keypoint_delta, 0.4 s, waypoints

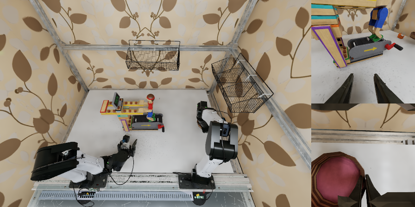R 361 791 411, 51 86 2, 3 1 -100, 9. L -148 770 328, 31 28 91, 94 1 -33, 48. Camera 867, 0 78 63, 100 0 0

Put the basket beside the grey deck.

R427475518472507526486506547 L500500500496500502504500499
